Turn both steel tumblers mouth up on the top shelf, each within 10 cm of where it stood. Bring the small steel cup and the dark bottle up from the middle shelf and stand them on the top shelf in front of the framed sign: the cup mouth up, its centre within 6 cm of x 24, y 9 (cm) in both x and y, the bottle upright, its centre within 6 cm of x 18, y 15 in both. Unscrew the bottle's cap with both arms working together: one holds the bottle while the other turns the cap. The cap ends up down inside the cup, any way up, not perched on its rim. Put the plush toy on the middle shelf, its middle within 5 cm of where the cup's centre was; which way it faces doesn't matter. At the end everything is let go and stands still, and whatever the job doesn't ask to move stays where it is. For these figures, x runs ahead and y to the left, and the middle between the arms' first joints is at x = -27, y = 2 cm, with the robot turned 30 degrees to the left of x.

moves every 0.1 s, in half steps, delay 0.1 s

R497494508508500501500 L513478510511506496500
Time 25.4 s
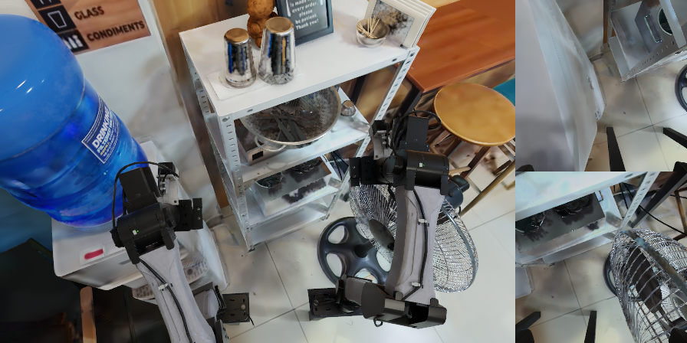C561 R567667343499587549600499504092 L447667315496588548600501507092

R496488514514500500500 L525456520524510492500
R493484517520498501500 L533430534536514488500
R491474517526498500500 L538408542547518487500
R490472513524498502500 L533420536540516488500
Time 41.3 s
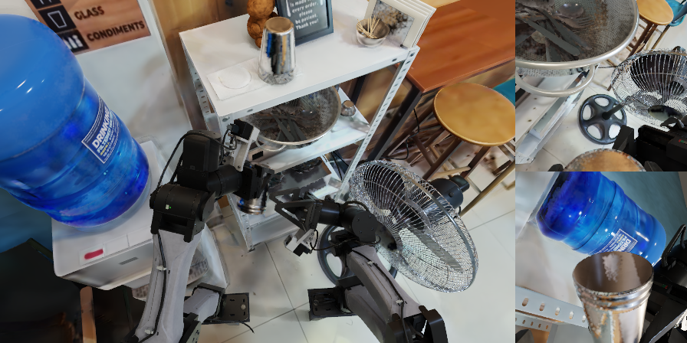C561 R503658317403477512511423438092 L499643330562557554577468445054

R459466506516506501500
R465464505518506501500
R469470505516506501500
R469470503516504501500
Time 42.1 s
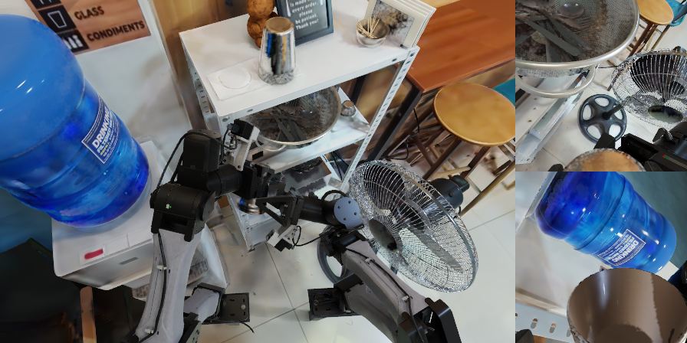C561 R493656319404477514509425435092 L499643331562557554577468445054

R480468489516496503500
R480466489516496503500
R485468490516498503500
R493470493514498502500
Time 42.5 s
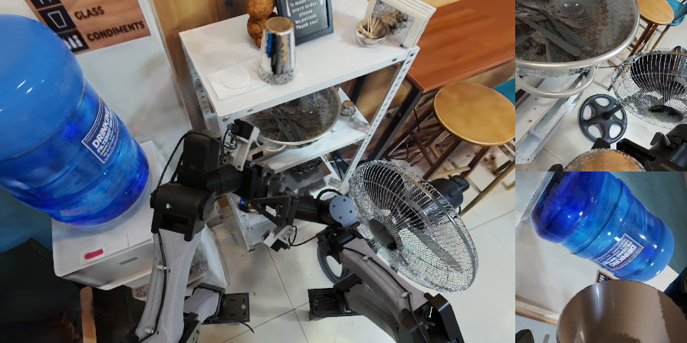C561 R491655318403477512510425434092 L499643331562557554577468445054

R497472493514498502500
R497472493514498502500
R497470493514498502500
R497470493514498502500
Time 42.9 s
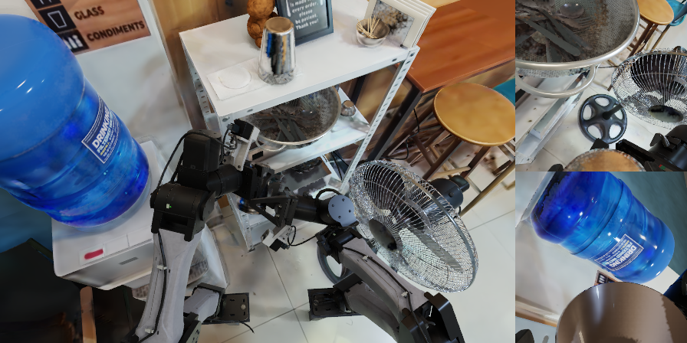C561 R490655318403477512509426434092 L499643331562557554577468445054

R497476493512498502460
R497490493506498501460
R497500493502498500460
R497500495500498500460
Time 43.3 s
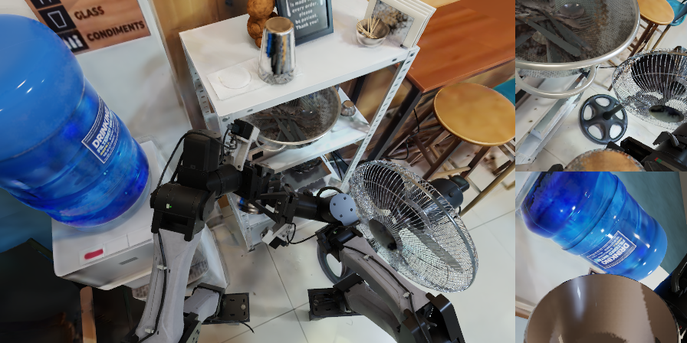C561 R490651318404475511510429430063 L499643331562557554577468445054

R497500495500498500460
R497500495500498500460
R497500495
R499500496
R499500496
R499500496
R499500496
R499500496
R499500496
R499500496
R499500496 L500498500498500500521
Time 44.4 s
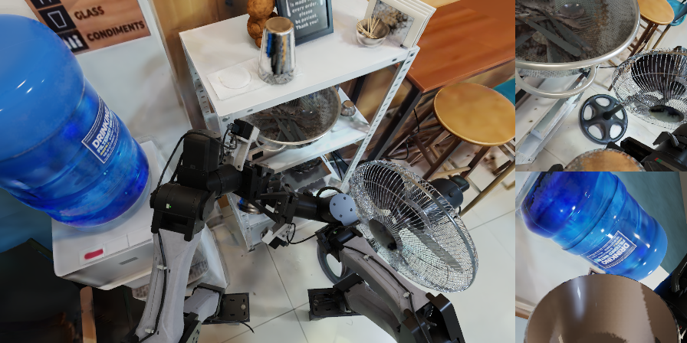C561 R490651318404475511510429430063 L499643331562557554577468445054

R499500496 L500498500498500500521
R499500496 L502498498498500500518
R504500503 L502498498
R505500505 L501496496
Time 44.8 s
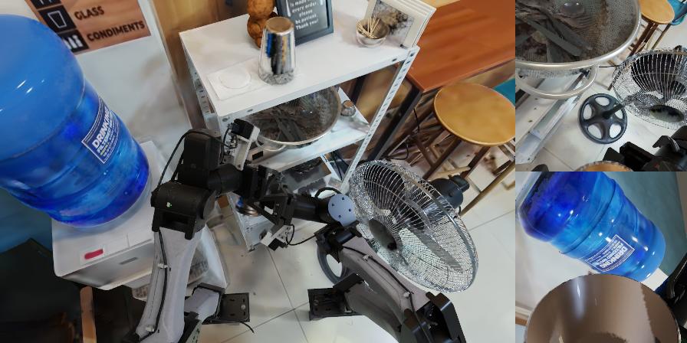C561 R489651317404475510511429430063 L499644331562557554577468445073

R505500505 L498496498
R504500503 L484486475496502499500
L467474452490504498500
R509494507498502502490 L461464451494502497500
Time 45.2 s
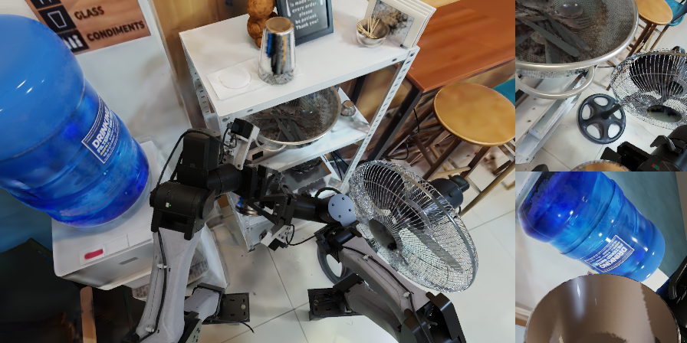C561 R489651317404475509511429430063 L498642330562557554577467446073

R512490512493502503490 L466466456500502500500
R521480520481504507490 L479472464502504500500
R526470524472504510490 L482470473504502501500
R534456528461506514490 L483458479510500500500
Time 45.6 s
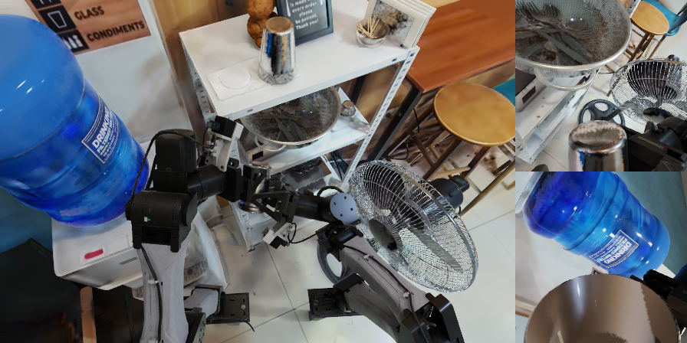C561 R491651319404476512510427432063 L493634326562554557578467446073

R540442531456506519490 L483446479516496499500
R542436527450506520490 L483438481523494498500
R544436527446506522490 L484434485525492498500
R544436527444506523490 L485436492525492498500
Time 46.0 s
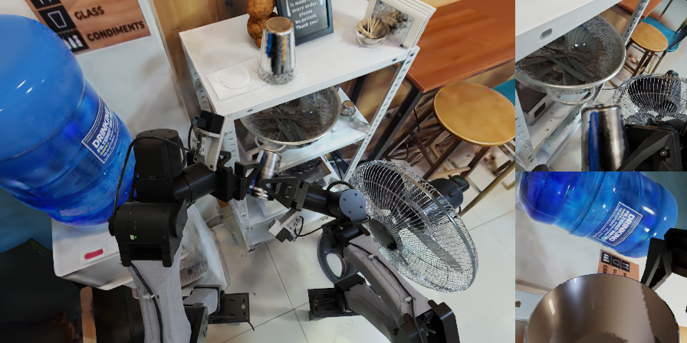C561 R496645324406472520513416448063 L489622324561545566579472446073

R544440529441506525490 L488436498527490498500
R542444531441506527490 L488442510525488498500
R542444531439506527490 L489444520527488498500
R544444527441506529490 L489446531529484498500
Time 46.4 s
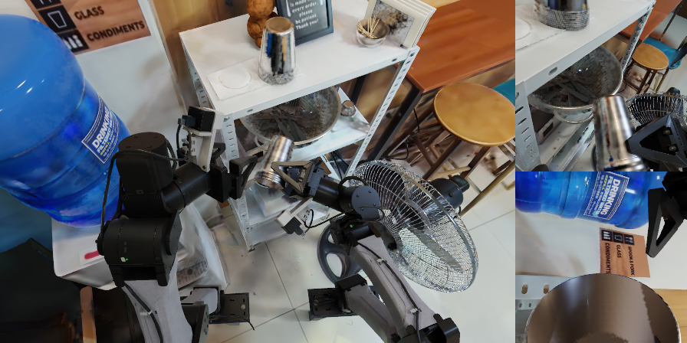C561 R502637327409470528520408466063 L488614322559536572580478445073

R547442526441506529490 L487450541529482498500
R547446524443506529490 L493456545527482498507
R545448523441506529490 L492462549525482498507
R545452523440506531490 L496468552525482498507
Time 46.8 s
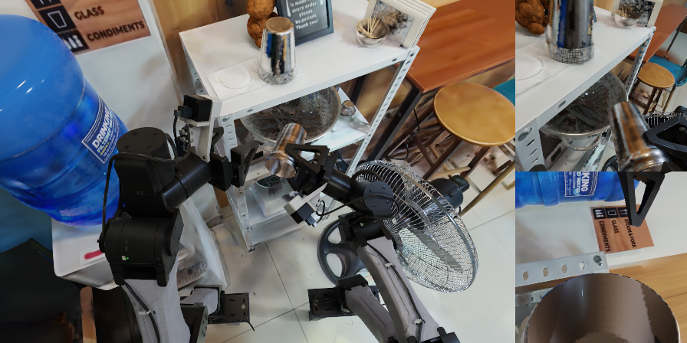C561 R508629331413468537530405489063 L488607326557526578582483445077

R545456523440506531490 L495470554525482498500
R547460522440506531490 L500470553525482498505
R547462522442506531490 L500468553527482496500
R547464522442506531490 L500466549527482496505
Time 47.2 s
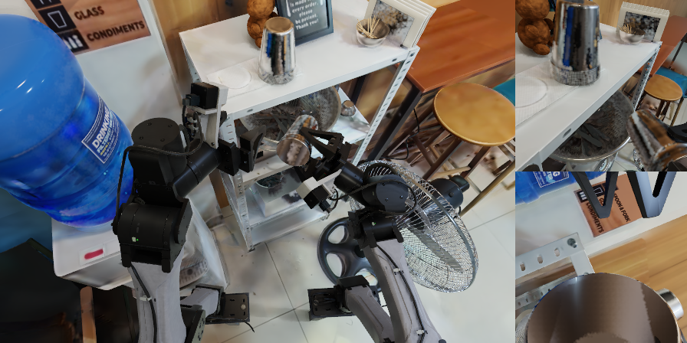C561 R514621335418469548542410514063 L491604334555519581583486447085

R546464519442506531490 L496468548527480496500
R545468521442506531490 L497460542529480495500
R545474523442506531490 L495462542529480495500
R544482529440504531490 L494458540529480495500
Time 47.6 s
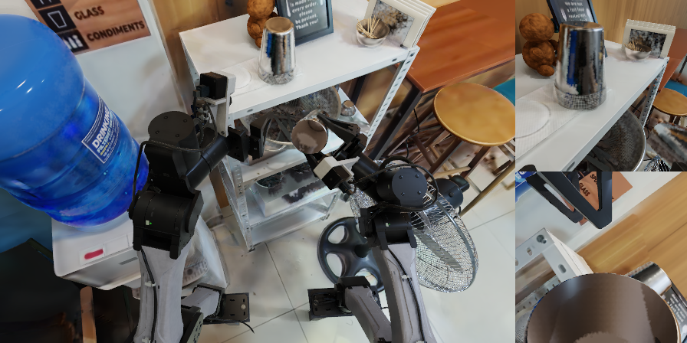C561 R521613336423471557554422532063 L494602341552511585585490449089

R544486529440504533490 L492456537529480495500
R540490529438502533490 L494454536531482495500
R537494524438500533490 L496462540529482495500
R536492518440500531490 L497468544529482495500
